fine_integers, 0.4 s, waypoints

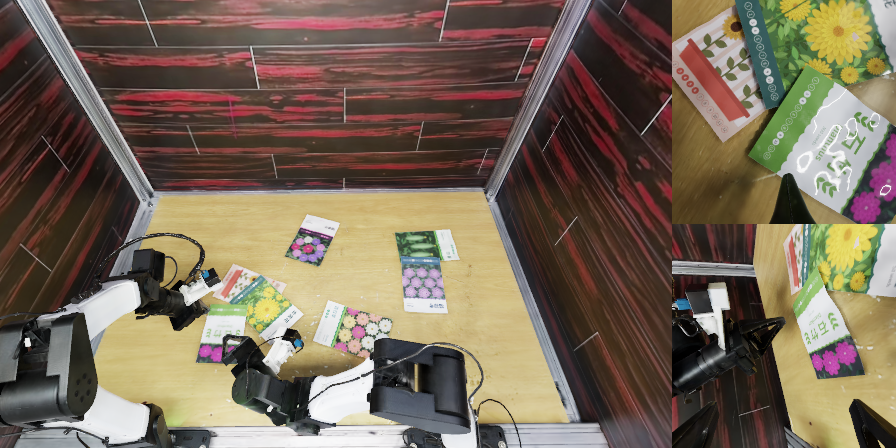R 166 151 110, 68 63 -36, -24 -27 -93, 95. L 293 268 53, 26 -40 -88, -84 -54 0, 0. Camera -115 -64 883, 63 0 -77, -1 -100 -1
16586,15111,10995,-18329,7620,-5646,9520,29283,26751,5281,24817,-13655,6327,0

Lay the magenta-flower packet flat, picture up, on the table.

15989,15517,9595,-18136,7934,-5752,9520,28897,26180,5222,24564,-13546,6347,0
